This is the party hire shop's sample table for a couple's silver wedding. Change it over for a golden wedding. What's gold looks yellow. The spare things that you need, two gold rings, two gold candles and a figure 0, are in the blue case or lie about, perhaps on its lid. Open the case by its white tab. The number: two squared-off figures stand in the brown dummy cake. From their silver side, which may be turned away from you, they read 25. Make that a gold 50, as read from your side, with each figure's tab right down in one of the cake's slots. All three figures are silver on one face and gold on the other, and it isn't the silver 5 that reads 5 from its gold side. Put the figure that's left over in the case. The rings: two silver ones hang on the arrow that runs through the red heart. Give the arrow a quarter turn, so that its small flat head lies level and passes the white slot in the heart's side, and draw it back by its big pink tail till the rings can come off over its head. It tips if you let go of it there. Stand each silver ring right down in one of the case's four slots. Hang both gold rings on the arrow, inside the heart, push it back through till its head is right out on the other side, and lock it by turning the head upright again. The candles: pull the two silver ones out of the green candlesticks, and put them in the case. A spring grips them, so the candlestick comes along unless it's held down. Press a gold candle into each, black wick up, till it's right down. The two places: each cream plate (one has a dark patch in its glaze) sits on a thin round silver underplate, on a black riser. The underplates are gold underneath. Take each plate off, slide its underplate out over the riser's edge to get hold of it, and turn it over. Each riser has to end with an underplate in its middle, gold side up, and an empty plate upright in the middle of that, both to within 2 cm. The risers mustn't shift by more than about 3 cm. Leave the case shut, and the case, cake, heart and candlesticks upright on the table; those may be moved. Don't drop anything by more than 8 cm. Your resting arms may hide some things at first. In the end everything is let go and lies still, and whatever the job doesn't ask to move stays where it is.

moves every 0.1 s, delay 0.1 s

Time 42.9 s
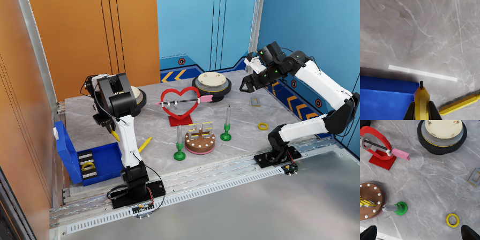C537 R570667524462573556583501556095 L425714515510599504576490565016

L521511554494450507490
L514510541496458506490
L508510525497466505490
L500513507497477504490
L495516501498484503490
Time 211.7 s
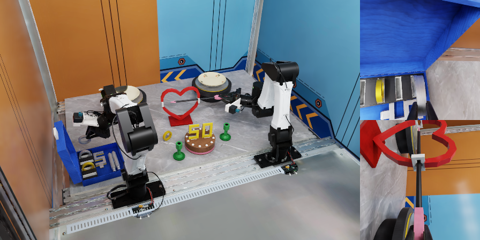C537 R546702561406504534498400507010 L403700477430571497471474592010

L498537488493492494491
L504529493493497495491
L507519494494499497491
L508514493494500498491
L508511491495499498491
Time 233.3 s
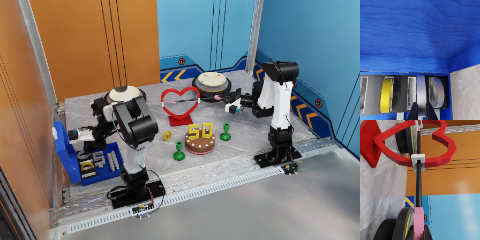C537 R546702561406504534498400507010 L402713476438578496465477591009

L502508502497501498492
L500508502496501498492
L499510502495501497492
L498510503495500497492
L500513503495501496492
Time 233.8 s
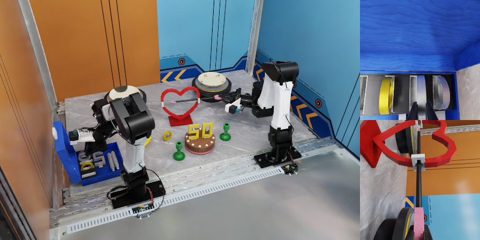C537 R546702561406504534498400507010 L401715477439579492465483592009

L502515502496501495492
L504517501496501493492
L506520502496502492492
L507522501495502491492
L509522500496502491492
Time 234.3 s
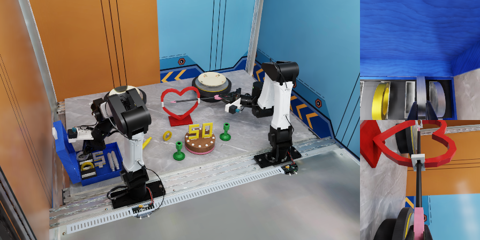C537 R546702561406504534498400507010 L399715478438577488465487593009

L510522499497502491492
L510522499499502491492
L510522499499502491492
L510522499499501491492
L510522499499501491492
L510522499499502491492
L510522499499501490492
L511522499499501490492
L511510499499501491492
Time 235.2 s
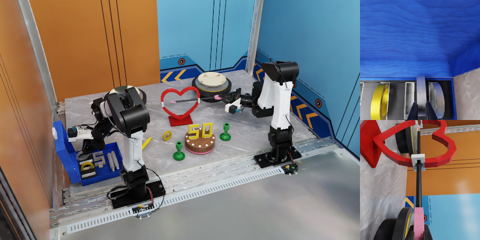C537 R546702561406504534498400507010 L399715478438577486465489593009

L511499498500501491492
L511490499503501496492
L510482498505500502492
L507486495503499505492
L505496493500499504492
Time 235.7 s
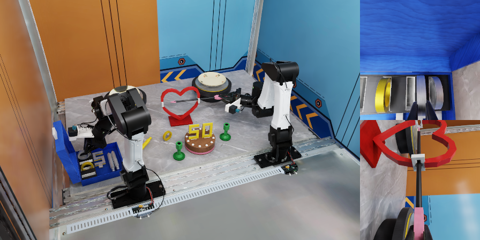C537 R546702561406504534498400507010 L402712479439579491466485593009

L503505489496498502492
L503507489495498502492
L501504491496498502492
L500503492497499502492
L499502492497499502492
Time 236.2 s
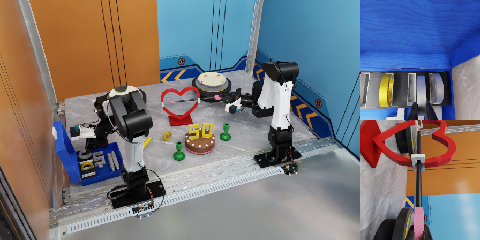C537 R546702561406504534498400507010 L403713478439579490465486593009

L499502493497499502492
L499501495497499502492
L499500495497499502492
L498501494497499502492
L498500494497499502492
L498500494497499502492
L499500495497499502492
L499500495497499502492
L498500495497499502492
L498500495497499502492
L498500495497499502492
L498500495497499502492
L498500495497499502492
L498500495497499502492
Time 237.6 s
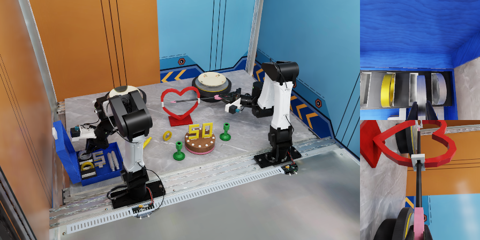C537 R546702561406504534498400507010 L403713477439578488465486593009

L499500496
L499500497
L500500498
hold
hold
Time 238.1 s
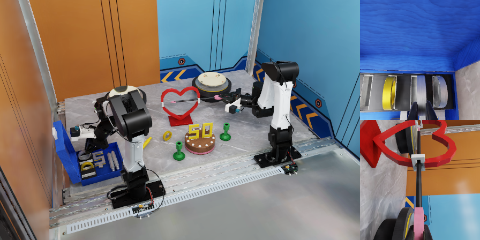C537 R546702561406504534498400507010 L402713477438577487464487593009

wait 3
L502503496
L503504493
L503505494499500499492
L500502498499500499492
L499503502499500499492
L498507503497500498492
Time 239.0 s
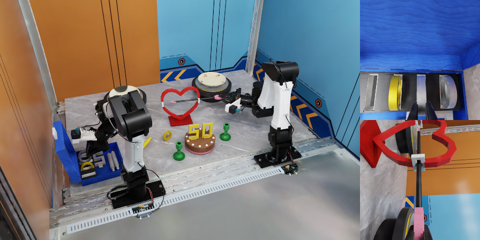C537 R546702561406504534498400507010 L403715475439578485464490593009

L498509504496501497492
L498509503496501497492
L499506503496501497492
L499505503496500497492
L499505503496500497492
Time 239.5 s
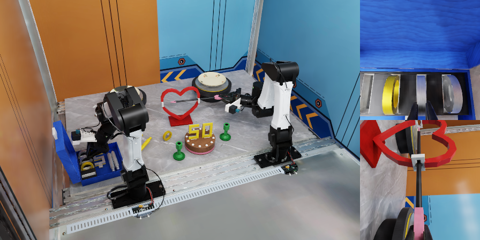C537 R546702561406504534498400507010 L403719476441578480464496593009

L499505503496500497492
L499503502498500498492
L500503502
L501503502
L501503502
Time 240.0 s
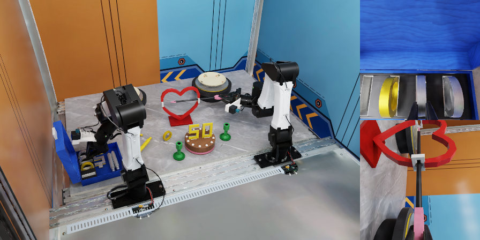C537 R546702561406504534498400507010 L402720476441578477464500593009

L501503502
L501503502
L501503502
L501503502
L501503503501500498518
L501502503501500498518
L501502503502500498514
L500500503
L509484507508504503500
L517470511514508506500
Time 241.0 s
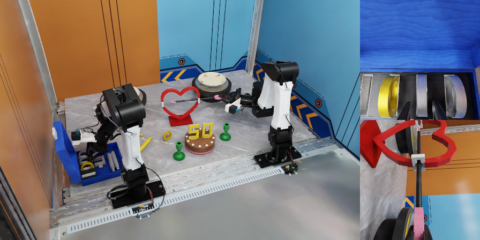C537 R546702561406504534498400507010 L403719477441578479466499594026

L523468497515508504506
L524475479512506501506
L520490471505503497506
L517498474501503495500
L511501485499503496500
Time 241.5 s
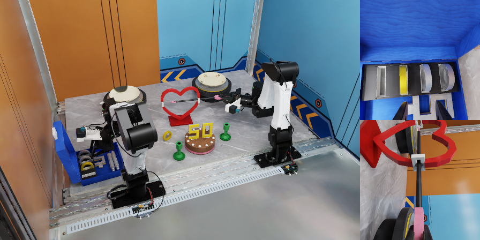C537 R546702561406504534498400507010 L410710472437577494472484595034

L507502492499503497500
L504502496499503497500
L503502498500502498500
L502501498
L502501498
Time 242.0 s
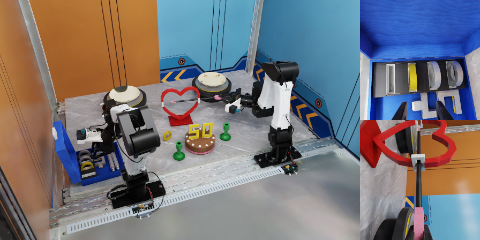C537 R546702561406504534498400507010 L411711470438578494472485595034

L502501499
L502501499
L502501499
L502501499
L502501499
L502500499
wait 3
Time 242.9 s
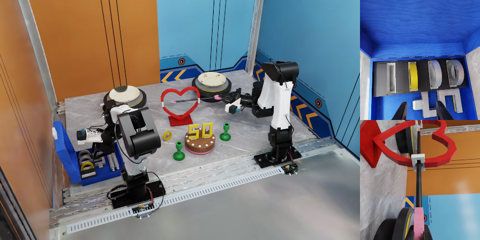C537 R546702561406504534498400507010 L411711470438579495473485595034

hold
L495508497496499497500
L490517494493496495500
L487523493490495494500
L486523497491496494500
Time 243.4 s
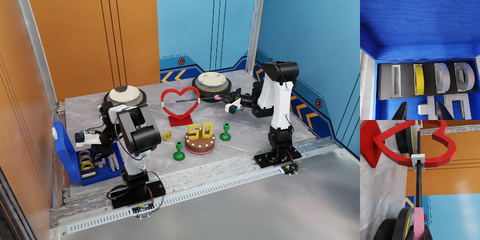C537 R546702561406504534498400507010 L410715467443581486468494595034

L487516502495497496500
L488510504498498498500
L491503507
L492498508
L494497509
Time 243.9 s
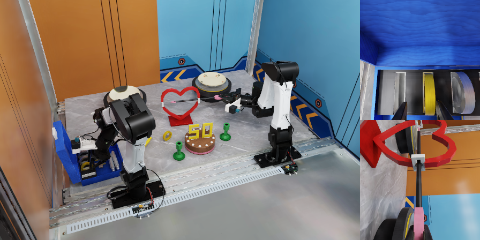C537 R546702561406504534498400507010 L407721465448582479465502594034

L495497508
L495497507
L495497507
L495497507
L495497507
L495497507
L496497506
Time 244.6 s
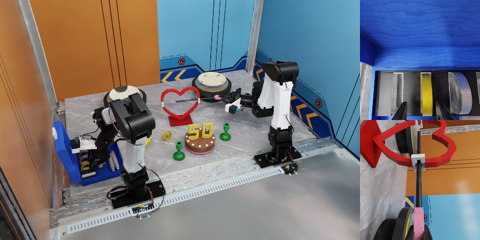C537 R546702561406504534498400507010 L406720466447582479465501594034

L498498504
L499499502
hold
hold
L500500501500500500466
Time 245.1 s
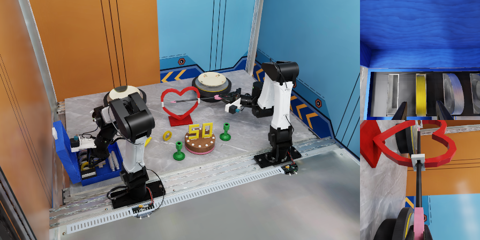C537 R546702561406504534498400507010 L406720467447582480465500594034

L500500500500500500466
L500500501500500500487
L500499501500500500492
L500499501500500500492
L500499500500500500492
L500486500
L500472500
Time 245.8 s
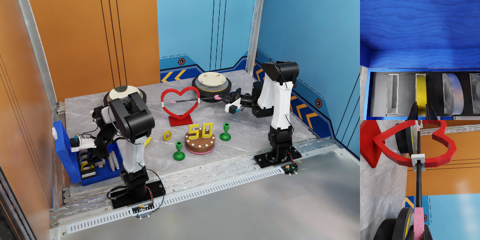C537 R546702561406504534498400507010 L406719467447583480465501594009

L500471500
L502477499
L518486510501511502492
L536491520501522503492
L548491531502531505492
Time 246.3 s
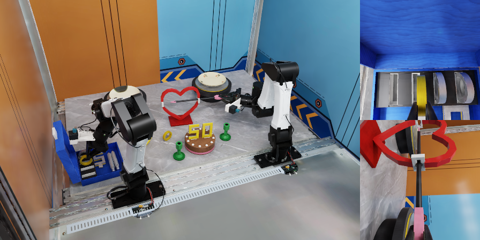C537 R546702561406504534498400507010 L411710475443582493481496598009

L550494529502532506492
L547495527501530507492
L544495527501529509492
L542493529503528510492
L541492530505528511492
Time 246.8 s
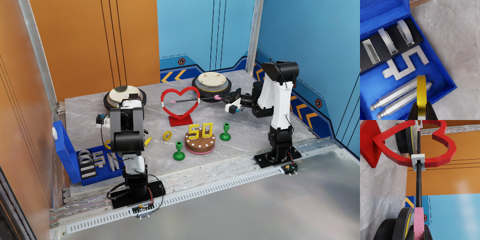C537 R546702561406504534498400507010 L433708490442578524530493595009

L540491532507528511492
L540490535508529512492
L540490537509529512492
L541490539509529513492
L542490540509529513492
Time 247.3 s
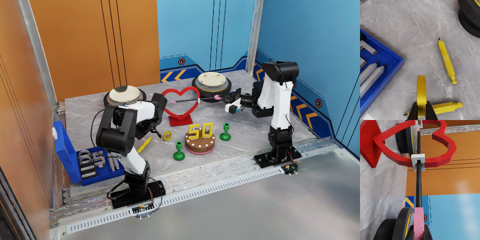C537 R546702561406504534498400507010 L451706503450570551564490576009

L543489542511530513492
L543488542512529512492
L543487542513529511492
L544485543514528511492
L546485542514528510492
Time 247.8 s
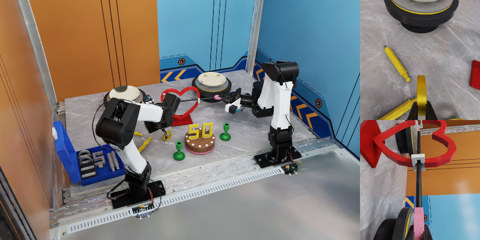C537 R546702561406504534498400507010 L467703518465559573589495546009

L546485539514527508492
L544485536514526506492
L537485529513521504492
L531486523511518503492
L524488516509513501492
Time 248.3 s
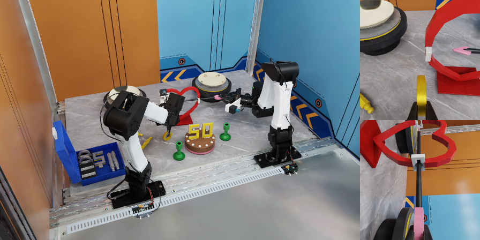C537 R546702561406504534498400507010 L481701530483548586598500519009

L519489511508510500492
L514491507506507499492
L511493504505505498492
L508494503504503498492
L507495502504502498492
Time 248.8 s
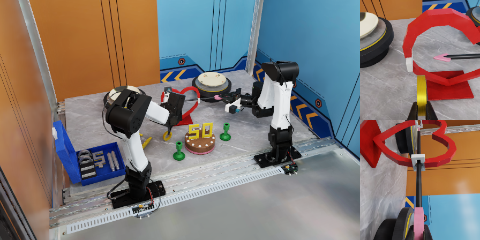C537 R546702561406504534498400507010 L484700532488545589599501513009

L506496502503502498492
L506496502504502498492
L506496501504502498492
L506496501504502498492
L505497501503502498492
L505497500503502498492
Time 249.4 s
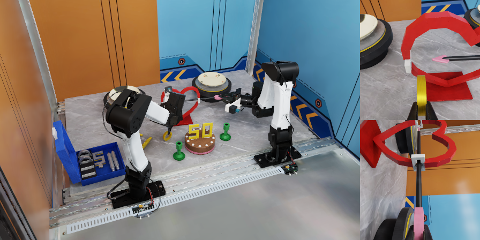C537 R546702561406504534498400507010 L484699533489544589599501512009

L505498500502502498492
L506498500503502498492
L505497500503502498492
L505497500503502498492
L505498500502501498492
L505498500503501498492
L505498500503501498492
L505497500503501498492
L504497500503501498492
L504497500503501498492
L504497500503501498492
L504497500503501498492
L504497500503501498492
L503498500
L502498500
L501498500
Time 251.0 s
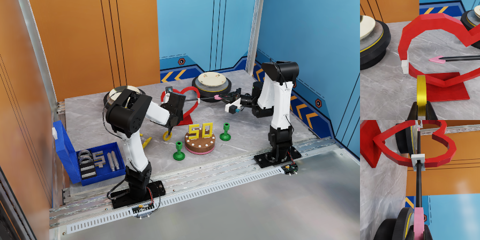C537 R546702561406504534498400507010 L485699533490543590599500511009

hold
hold
hold
L501500508500500500492
L501500516499499500492
L499500530500497500492
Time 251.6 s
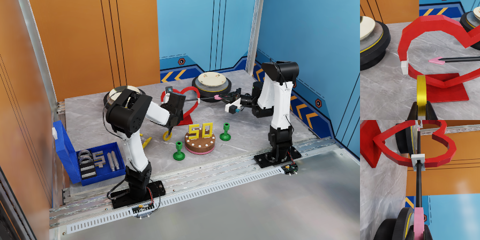C537 R546702561406504534498400507010 L486700533490543590599500511009

L496494542501495500492
L496491535502495499492
L502490525503497499492
L508491517502499499492
L521493516
